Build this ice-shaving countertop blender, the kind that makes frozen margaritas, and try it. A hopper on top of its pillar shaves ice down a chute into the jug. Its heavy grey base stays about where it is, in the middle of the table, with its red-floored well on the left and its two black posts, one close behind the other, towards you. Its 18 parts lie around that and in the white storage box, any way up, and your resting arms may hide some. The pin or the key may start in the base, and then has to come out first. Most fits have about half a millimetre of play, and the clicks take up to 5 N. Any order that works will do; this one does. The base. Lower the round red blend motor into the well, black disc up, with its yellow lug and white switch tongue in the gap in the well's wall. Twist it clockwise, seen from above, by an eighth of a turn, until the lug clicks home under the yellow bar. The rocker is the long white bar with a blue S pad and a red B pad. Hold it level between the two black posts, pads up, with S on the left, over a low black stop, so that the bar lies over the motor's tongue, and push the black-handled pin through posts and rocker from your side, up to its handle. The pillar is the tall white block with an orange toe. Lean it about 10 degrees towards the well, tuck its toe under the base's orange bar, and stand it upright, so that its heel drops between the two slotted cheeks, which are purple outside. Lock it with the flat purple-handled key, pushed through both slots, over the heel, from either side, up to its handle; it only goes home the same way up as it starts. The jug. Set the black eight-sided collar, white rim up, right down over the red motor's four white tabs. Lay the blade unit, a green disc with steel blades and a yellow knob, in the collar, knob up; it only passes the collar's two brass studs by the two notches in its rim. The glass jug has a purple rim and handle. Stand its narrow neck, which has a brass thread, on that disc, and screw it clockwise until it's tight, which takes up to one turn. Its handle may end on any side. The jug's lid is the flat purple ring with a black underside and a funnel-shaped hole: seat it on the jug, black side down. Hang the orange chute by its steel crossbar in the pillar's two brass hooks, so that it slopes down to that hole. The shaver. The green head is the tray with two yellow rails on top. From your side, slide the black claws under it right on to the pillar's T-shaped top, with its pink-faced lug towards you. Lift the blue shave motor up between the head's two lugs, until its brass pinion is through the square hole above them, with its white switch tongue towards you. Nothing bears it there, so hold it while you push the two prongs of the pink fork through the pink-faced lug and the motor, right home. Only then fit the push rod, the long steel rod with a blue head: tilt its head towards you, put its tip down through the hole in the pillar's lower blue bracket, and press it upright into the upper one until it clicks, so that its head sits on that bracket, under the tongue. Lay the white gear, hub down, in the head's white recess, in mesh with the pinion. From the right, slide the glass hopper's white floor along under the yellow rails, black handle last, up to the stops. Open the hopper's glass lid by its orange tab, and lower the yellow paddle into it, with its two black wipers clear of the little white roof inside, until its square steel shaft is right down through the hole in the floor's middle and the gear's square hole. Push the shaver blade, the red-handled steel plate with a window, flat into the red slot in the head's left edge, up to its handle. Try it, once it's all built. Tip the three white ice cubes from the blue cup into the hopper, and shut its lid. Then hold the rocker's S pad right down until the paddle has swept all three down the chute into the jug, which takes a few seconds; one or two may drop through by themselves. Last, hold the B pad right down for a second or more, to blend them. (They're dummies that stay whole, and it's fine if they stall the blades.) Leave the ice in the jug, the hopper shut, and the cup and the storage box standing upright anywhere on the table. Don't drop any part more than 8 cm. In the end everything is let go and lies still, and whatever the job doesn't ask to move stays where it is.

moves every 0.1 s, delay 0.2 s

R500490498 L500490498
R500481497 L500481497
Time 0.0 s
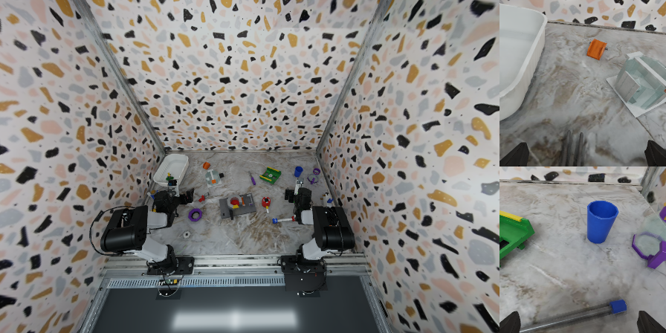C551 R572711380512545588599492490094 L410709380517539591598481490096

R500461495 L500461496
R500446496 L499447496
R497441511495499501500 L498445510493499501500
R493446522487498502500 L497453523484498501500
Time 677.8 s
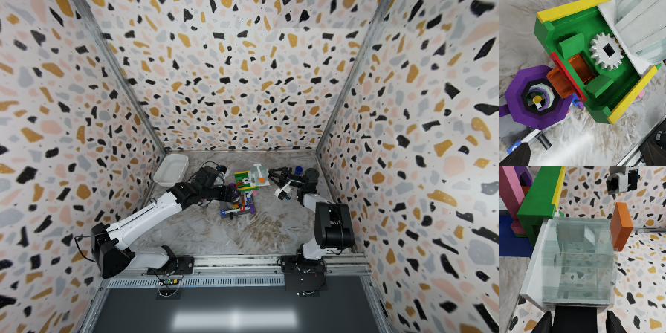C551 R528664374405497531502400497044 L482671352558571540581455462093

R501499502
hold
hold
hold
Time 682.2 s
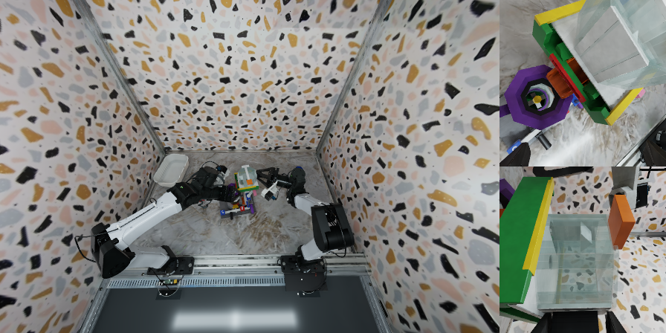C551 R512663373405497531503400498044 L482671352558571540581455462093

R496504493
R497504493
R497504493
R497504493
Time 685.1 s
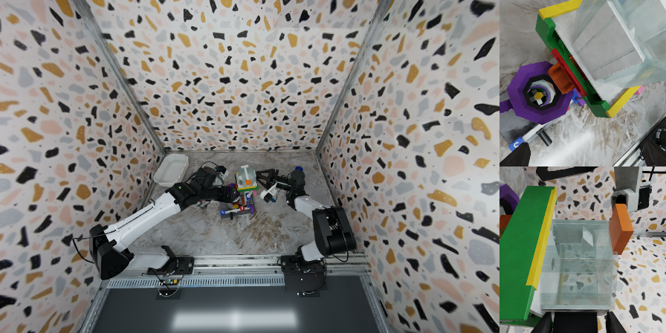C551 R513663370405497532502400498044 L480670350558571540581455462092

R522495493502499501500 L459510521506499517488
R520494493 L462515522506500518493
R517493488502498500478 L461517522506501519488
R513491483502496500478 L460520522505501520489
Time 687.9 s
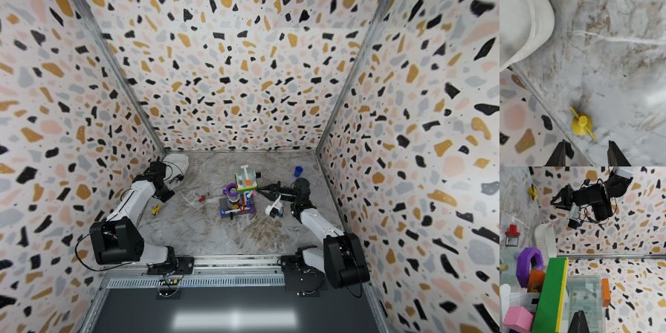C551 R512663351402501519499400502000 L391695361474593525574536443036

R501494506 L481526484487505504500
R501494505 L483522488490504503500
R501495504 L488517491492503502500
R501496503 L491515494494502502500
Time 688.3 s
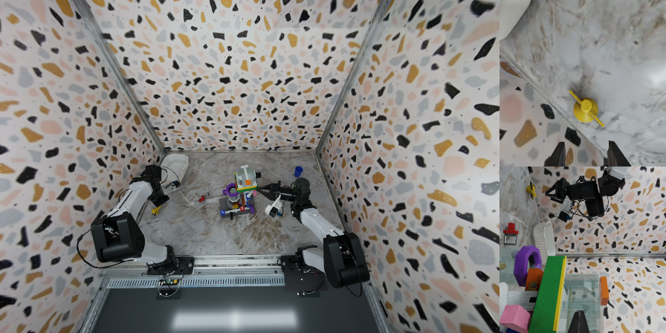C551 R512663351402501519499400502000 L384700356469594515569533436036

R501496503 L493516495495502501500
R501497503 L494518495495501501500
R501497503 L493518495495500500500
R501497503 L494517496495500500500
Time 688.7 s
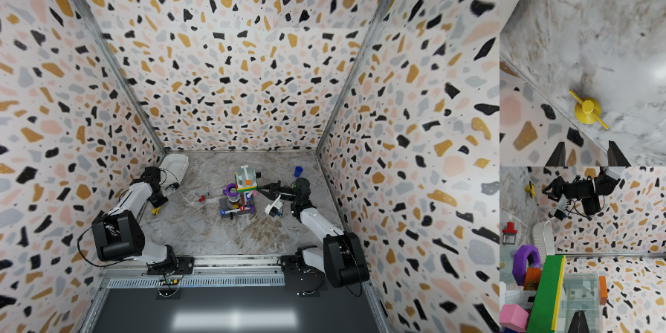C551 R512662352402501520500400501000 L382703356468594515567533434035

R501497503 L494517495495500500500
R501497503 L495514495495500500500
R500497502 L496512494495500500500
R500498501 L497509494496500500500
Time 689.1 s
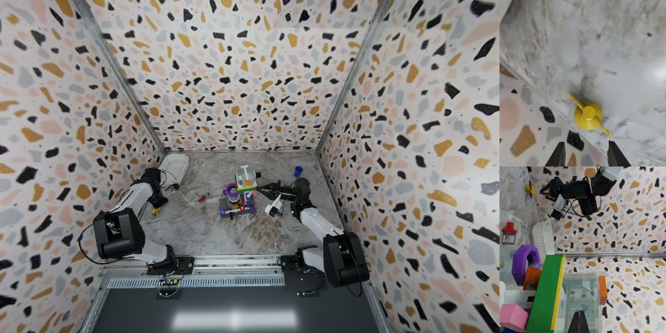C551 R512662352402501520500400501000 L381706356468594514567533434035

L497509493495500500500
L497509492495500500500
L497509492495500500500
L497509492495500500500
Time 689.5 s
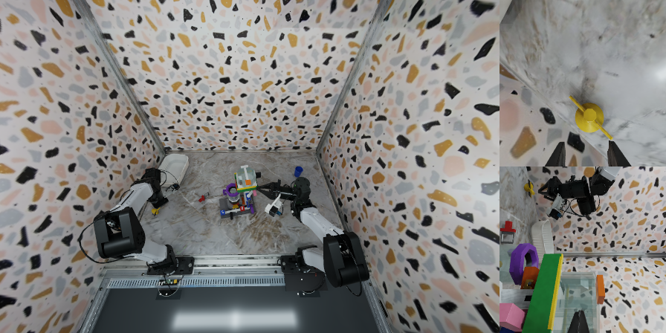C551 R512662352402500520500400501000 L380706357467593515567534434035

L498509492495500500500
L498508492495500500500
L498508492495500500500
L498508492495500500500
L498508492495500500500
L498508492495500500500
L498508492495500499500
L498506494496500499500
L499503495
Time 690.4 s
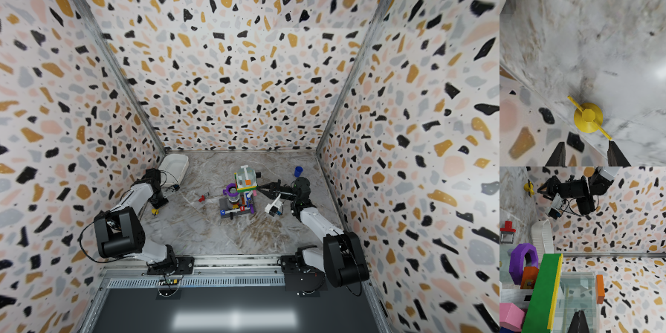C551 R512662352402500520500400501000 L380707356467594514567533433035

L501502497
L501502497
L501502497
L501502497
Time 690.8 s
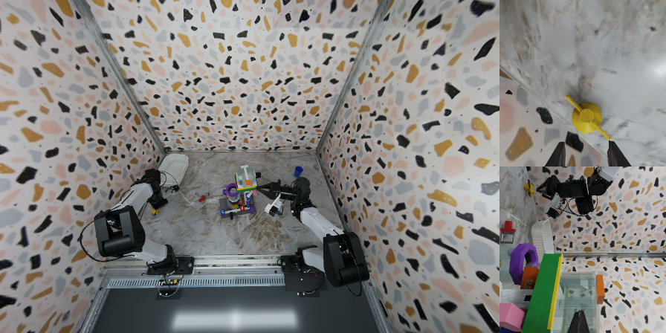C551 R512662352402500520500400501000 L379708356467594512567532433035

L501502497
L501502497
L501501497
L501501498
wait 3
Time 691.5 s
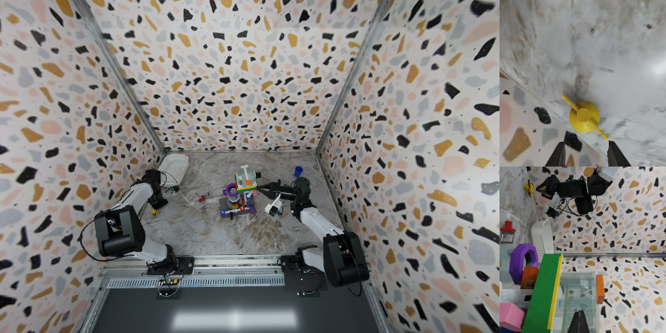C551 R512662352402500520500400501000 L380708355468594511567531432035

R492500503501501500500 L499504502502499498500
R484499506 L497509505504499497500
R478499508502502501500 L496513507505499497500
R477500510502503501500 L496515509505500498500
R481497510502504502500 L497514511504501498500
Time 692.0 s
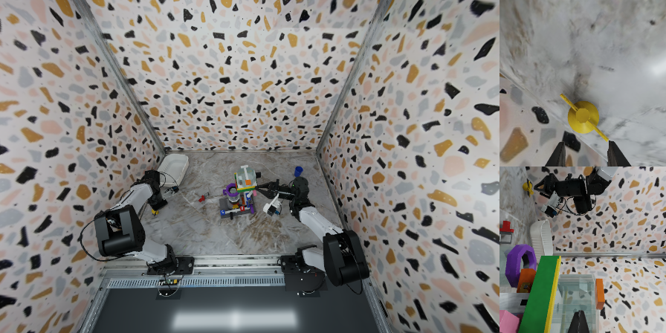C551 R509661353402500520500400500000 L378710354468594510568530433035

R485492509502504502500 L496513511504501499500
R491484506502503501500 L496511511504501499500
R496479503 L497510510504501499500
R499477502 L499505509504501499500
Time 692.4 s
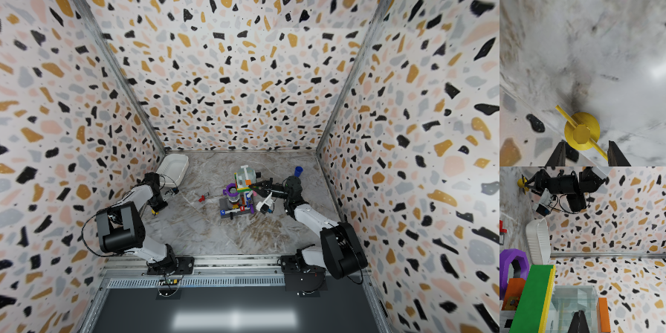C551 R503660355402499522501400499000 L377715355469595511569530434035

R500476500 L500502508504501499500
R499474502 L501500507503501499500
R499475504 L501499506503500499500
R499476507 L501499505
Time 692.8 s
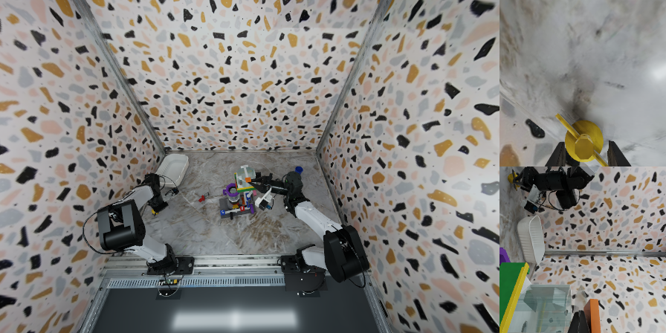C551 R502653357403499523501400498000 L376717356469594512568530434035

R499478508 L501499505
R498479511 L501500505
R497483513 L501499505
R497486516 L501500504
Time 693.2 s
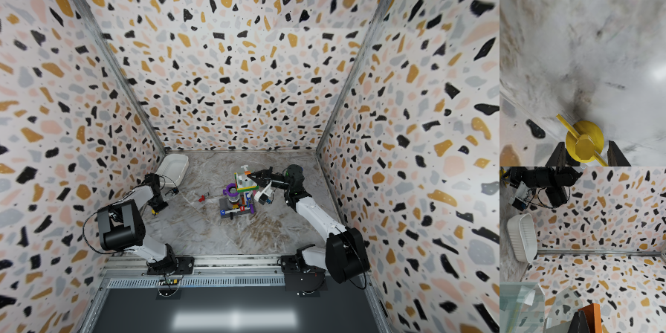C551 R501644359403498523502400497000 L376717356469594512568531434035

R498488516 L501500503
R498488517 L501500503
R497489518 L501500503
R497490519 L501500503
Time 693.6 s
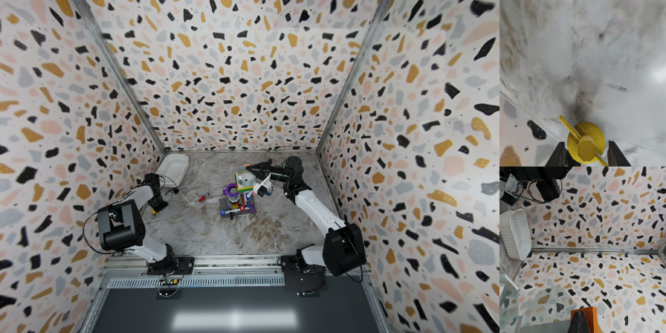C551 R500638364403498523502400497000 L376717357470594513568531434035

R497492520 L501500502
R497495522
R496497522
R498500516
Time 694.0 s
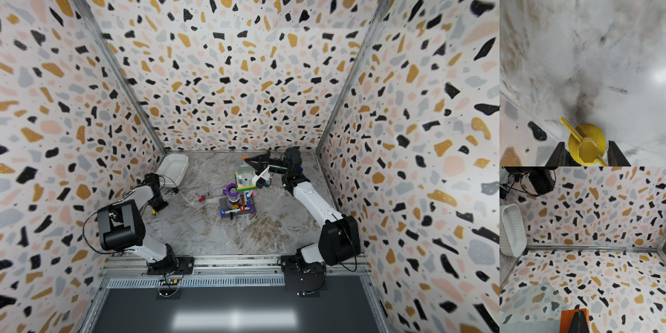C551 R499633370403498523502400497000 L377717357470594514568531434035

R498502514
R499503513
R498503513
R499504513
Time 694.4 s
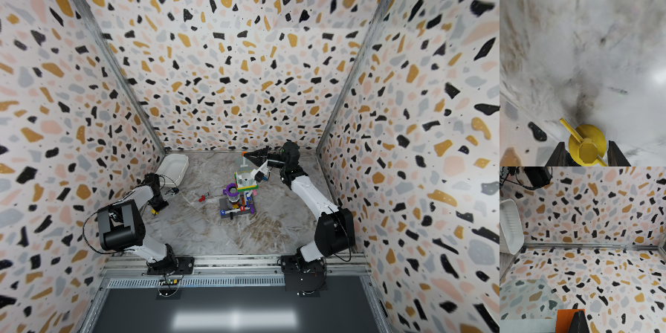C551 R498631376403498523502400497000 L377717357470594514568531434035

R499505511
R499505511
R500506509
R500506509
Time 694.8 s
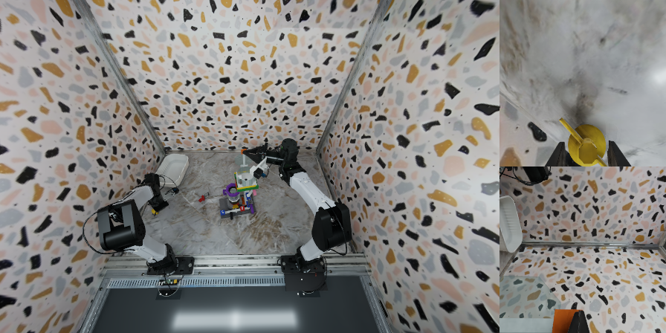C551 R497631379403498523502400497000 L377717357470594514568531434035

R500506509
R500506508
R500506505
R500506503
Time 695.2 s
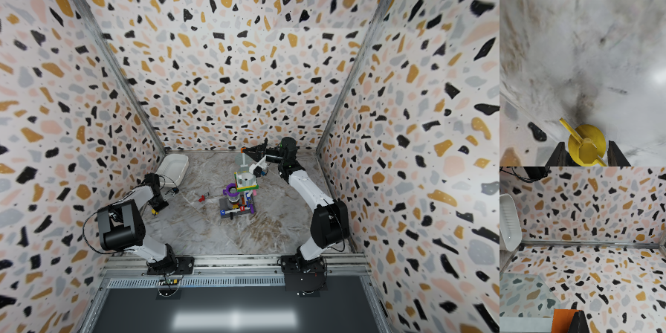C551 R497631382403498523502400497000 L377717357470594514568531434035

R501506503
R501506503
R501506503
R501506503
R501506503
R500506502
R500505501
R500503500
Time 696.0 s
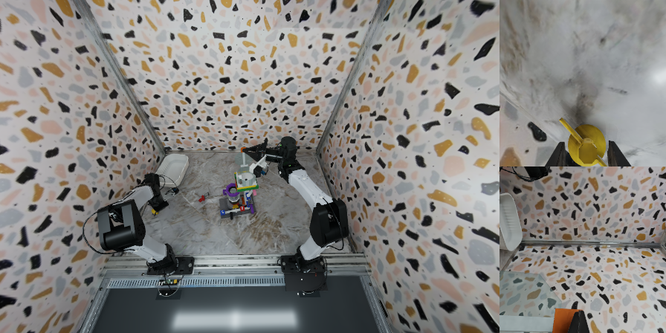C551 R497631382403498523501400497000 L377717357470594514569531434035

R500502500
R500502500
R500502500
R500502500
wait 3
L500500500500500500465
L500500500500500500465
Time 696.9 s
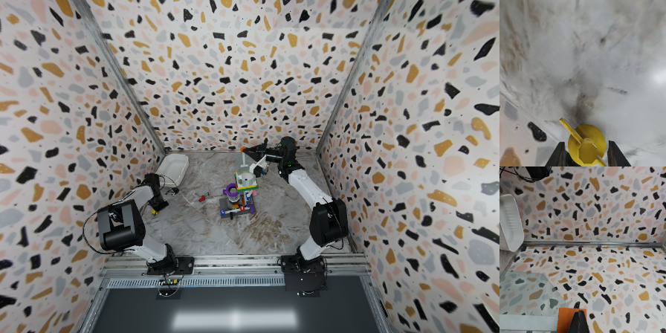C551 R497632383403499522501400498000 L377717357470594514569531434035

L500500500500501500486
L500500500500500500488
L500500500500500500488
L500500500500500500488
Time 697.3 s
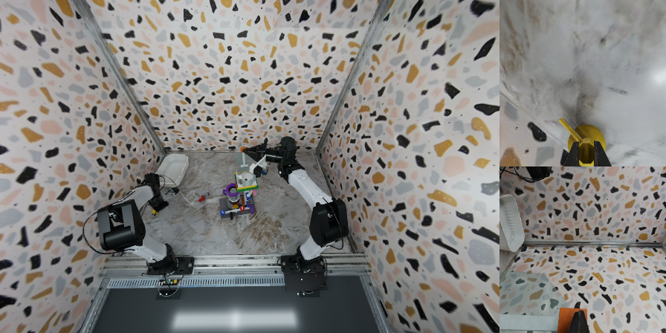C551 R497632383403499522501400498000 L377717357470594514569531434013

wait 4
R504501493 L500490500
R508501487 L500481500
R520501483 L500468501
R530497479 L499456503
R537494482500501500500 L506451510505500501490
R538495485497501499500 L515454513505500501490
R528498487495500499500 L517465511504500500490
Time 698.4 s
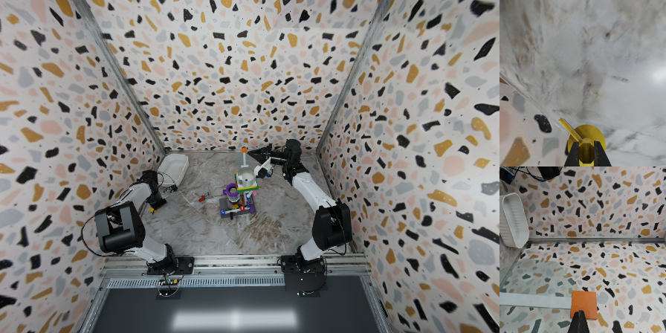C551 R504634381403500525500400500000 L376710358470594514569531435013

R524502491491501498500 L522467512505501500490
R522505493488502498500 L523465512506499500490
R524504495486503498500 L527459516508499501490
R516498494491502498500 L519466513507499501490
